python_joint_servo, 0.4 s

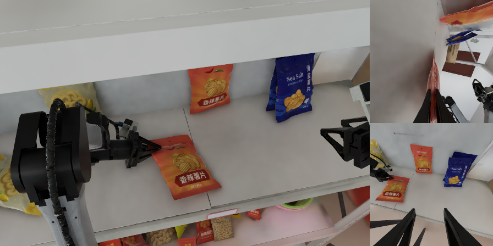R joints -40 50 60 -60 -48 -43, 235 -265 277, 81 29 -52, 34 -94 1, 53. L joints 7 119 62 -18 68 -17, 379 117 41, 20 -91 -36, 10 -35 93, 10. Camera -63 69 682, 64 -5 -76, -8 -100 0
right.servo_j([-0.707, 0.878, 1.043, -1.044, -0.832, -0.745])
right.gripper.move(0.053)
left.servo_j([0.118, 2.080, 1.074, -0.318, 1.194, -0.291])
left.gripper.move(0.010)

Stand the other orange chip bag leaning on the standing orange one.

right.servo_j([-0.710, 0.887, 1.055, -1.074, -0.850, -0.749])
right.gripper.move(0.054)
left.servo_j([0.117, 2.038, 1.072, -0.343, 1.185, -0.297])
left.gripper.move(0.007)
